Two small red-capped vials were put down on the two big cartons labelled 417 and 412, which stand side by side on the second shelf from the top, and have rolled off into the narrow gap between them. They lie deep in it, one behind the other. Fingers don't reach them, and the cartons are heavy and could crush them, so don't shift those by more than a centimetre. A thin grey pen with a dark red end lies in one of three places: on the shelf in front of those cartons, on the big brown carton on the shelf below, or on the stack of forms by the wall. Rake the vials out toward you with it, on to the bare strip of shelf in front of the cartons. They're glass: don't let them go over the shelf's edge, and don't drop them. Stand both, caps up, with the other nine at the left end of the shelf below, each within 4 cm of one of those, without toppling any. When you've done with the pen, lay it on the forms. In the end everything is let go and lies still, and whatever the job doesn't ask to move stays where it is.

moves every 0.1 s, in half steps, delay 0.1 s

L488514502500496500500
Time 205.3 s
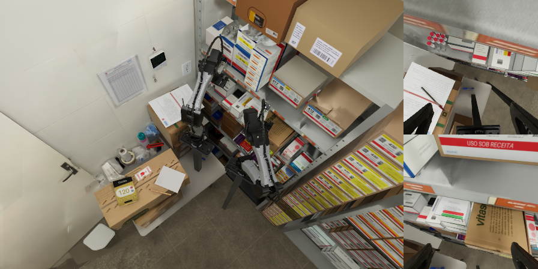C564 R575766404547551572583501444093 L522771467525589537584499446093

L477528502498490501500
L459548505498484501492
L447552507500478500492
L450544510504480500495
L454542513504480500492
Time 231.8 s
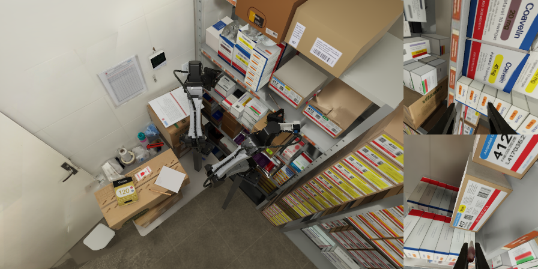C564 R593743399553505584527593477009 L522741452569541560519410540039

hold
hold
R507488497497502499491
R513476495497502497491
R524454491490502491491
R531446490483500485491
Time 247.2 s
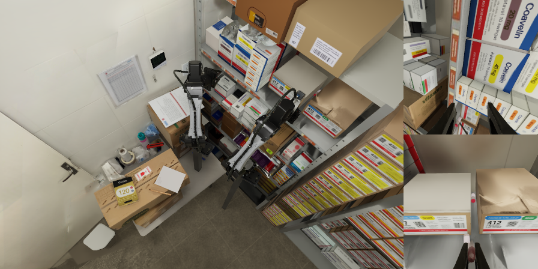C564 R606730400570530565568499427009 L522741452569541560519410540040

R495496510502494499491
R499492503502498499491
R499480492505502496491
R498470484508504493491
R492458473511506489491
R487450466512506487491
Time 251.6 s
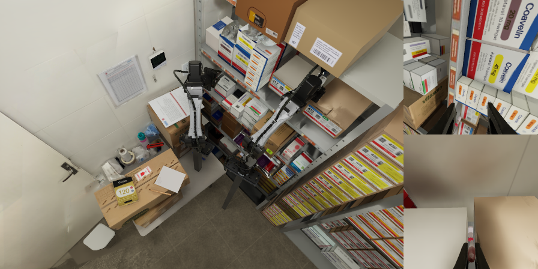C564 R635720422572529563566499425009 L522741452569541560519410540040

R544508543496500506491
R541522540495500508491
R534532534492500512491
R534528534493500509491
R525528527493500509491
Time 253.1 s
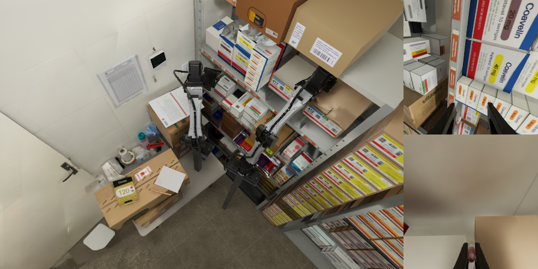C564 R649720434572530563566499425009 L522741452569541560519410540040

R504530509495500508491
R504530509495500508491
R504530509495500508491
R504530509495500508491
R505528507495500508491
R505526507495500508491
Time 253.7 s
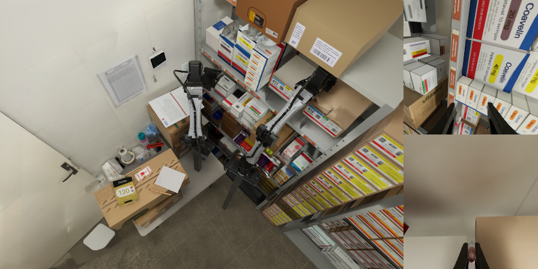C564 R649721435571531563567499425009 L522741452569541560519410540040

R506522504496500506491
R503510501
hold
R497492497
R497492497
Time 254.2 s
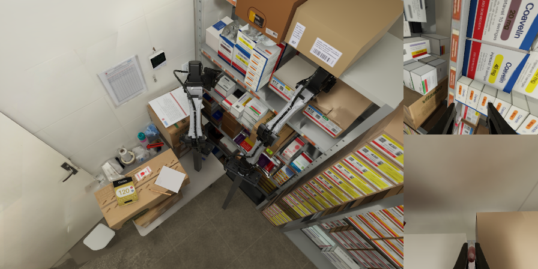C564 R650725436570535562567499425009 L522741452569541560519410540040

R497492497
R497492497
R497492499
R497492499
R497492499
R497494499
R497494499
R499498498500500500491
R500504500
R503514503497500503491
R506522504495500504491
R506520504
R506526504496500506491
R503522501495500504491
R497506497
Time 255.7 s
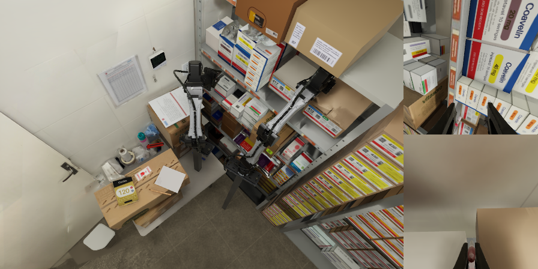C564 R651728436569539561567499425009 L522741452569541560519410540040

R489506489
R480502482
R470496473
R467496470
R467496470
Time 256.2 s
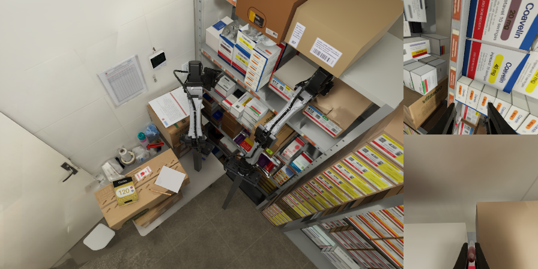C564 R647730433569540561567499425009 L522741452569541560519410540040

R467496470
R467496470503502497491
R467496470
R467496470
R470496471
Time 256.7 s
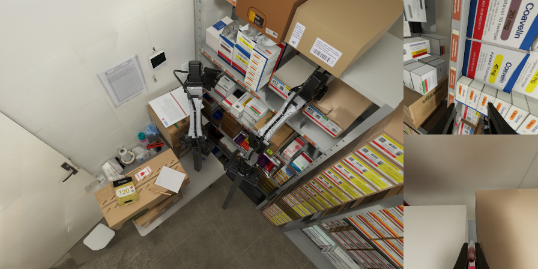C564 R639730427569540561567499425009 L522741452569541560519410540040

R470496471502502495491
R470498471502502495491
R469496469502502495491
R471496468
R471498470502502495491
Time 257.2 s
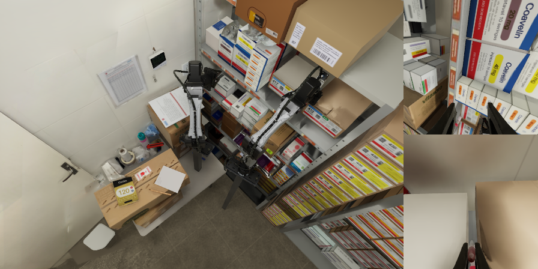C564 R632729420569538562567499425009 L522741452569541560519410540040

R471500470
R471502470
R471498470
R471502468501502497491
R471506468
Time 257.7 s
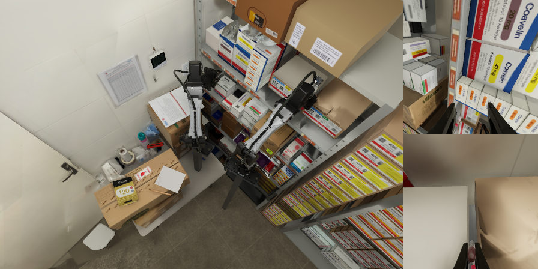C564 R625729415570535562567499425009 L522741452569541560519410540040

R471508468
R471510468
R471514468498502501491
R471518468
R471518468
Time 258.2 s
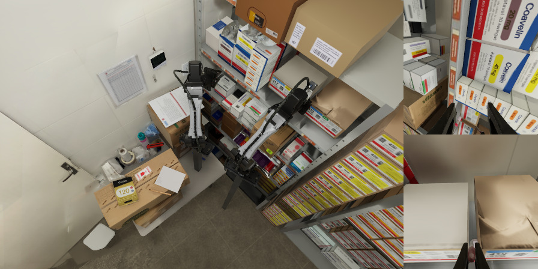C564 R617728408571532563567499425009 L522741452569541560519410540040

R473516470
R483518479
R487520482497502503491
R490520485
R490520485
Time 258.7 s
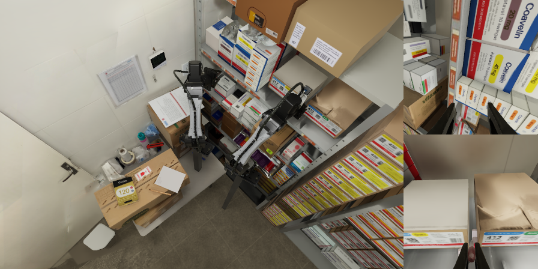C564 R612728403571531563567499425009 L522741452569541560519410540040

R494514490
R495516491
R495518491497502503491
R494518490
R493516488
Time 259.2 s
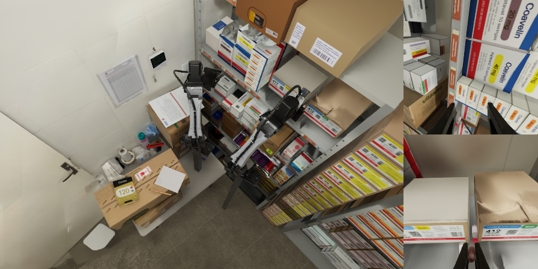C564 R610728401571530563567499425009 L522741452569541560519410540040

R496514489
R498516494
R504518499
R504516500
R506514500
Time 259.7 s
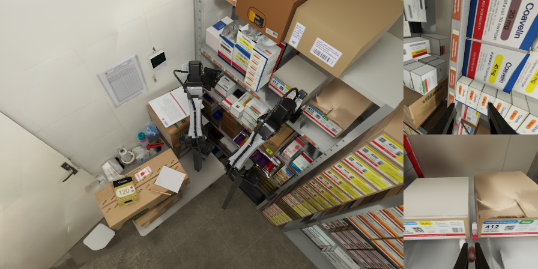C564 R608728399572528564567499425009 L522741452569541560519410540040

R506516500
R506514500
R506512500
R504506500
R504504500
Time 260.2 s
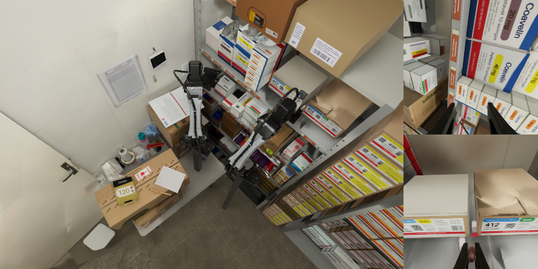C564 R608729399571530563566500425009 L522741452569541560519410540040

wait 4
R497488499502500495491
R496480495504500494491
R502468499505500492491
R508456503507500491491
R527448520505500492491
R541450534504500494491
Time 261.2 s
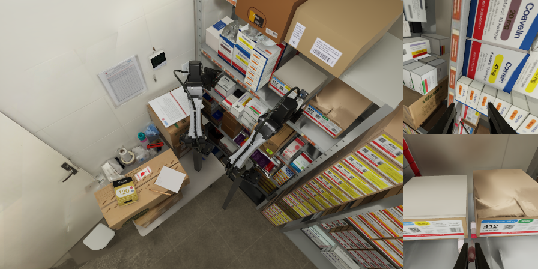C564 R610727400572529562565499424009 L522741452569541560519410540040

R550466541499500498491
R547480540
R537480531499500498491
R521476516
R512470508504500494491
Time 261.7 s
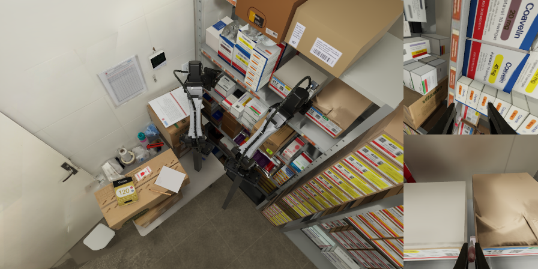C564 R620726409571535561565500424009 L522741452569541560519410540040

R511478506
R514482509500500496491
R515486511
R512482510
R510484509500500496491
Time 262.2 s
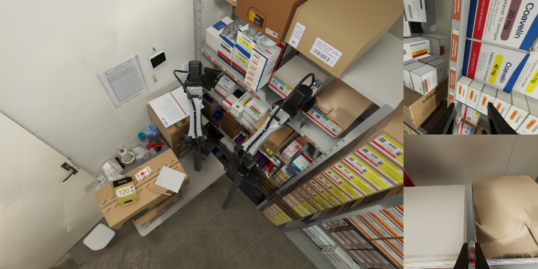C564 R623727411571536561565500424009 L522741452569541560519410540040

R512482508
R509482507
R504484505
R501480502
R500478500504500494491
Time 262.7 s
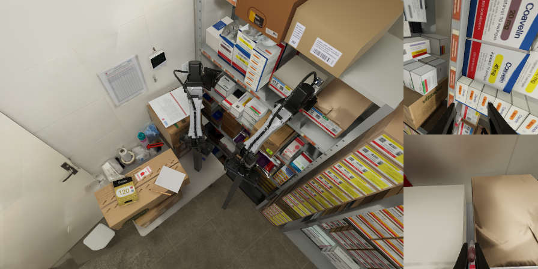C564 R625727412571537560565499424009 L522741452569541560519410540040

R500478500504500494491
R500478500504500494491
R500482500
R500488500
R500492500
R500494500
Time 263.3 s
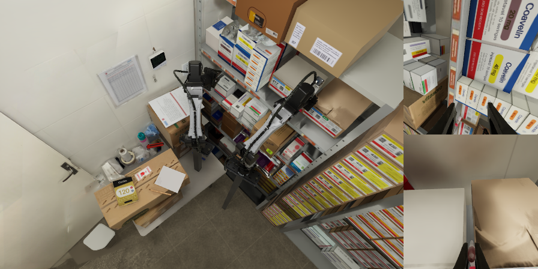C564 R625725412572535561565499424009 L522741452569541560519410540040

R500496500
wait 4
R501506502498500501491
R503512501497500503491
R504520505495500504491
R507528506494500507491
R506534504492500507491
R505536502493500509491
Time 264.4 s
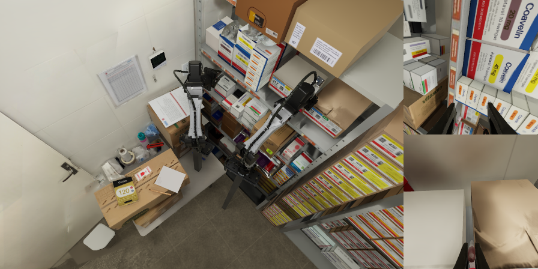C564 R625725412572534560565499424009 L522741452569541560519410540040

R497532497494500507491
R491526493496500506491
R479522484
R468512474500500500491
R461510466
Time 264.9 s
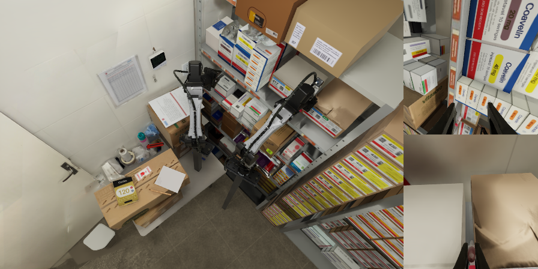C564 R624728411571537560565499424009 L522741452569541560519410540040

R458510463501500497491
R459510466
R463514469502500499491
R475514480
R480516482
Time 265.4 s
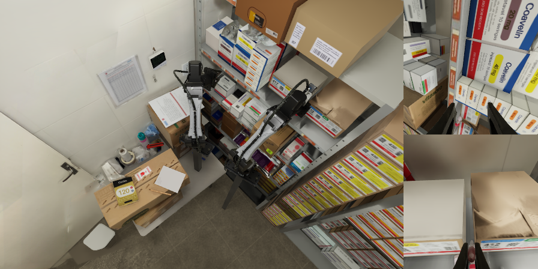C564 R617728405572533561565499424009 L522741452569541560519410540040

R483516485498500501491
R483518485
R487518488
R487512488
R487516488498500501491
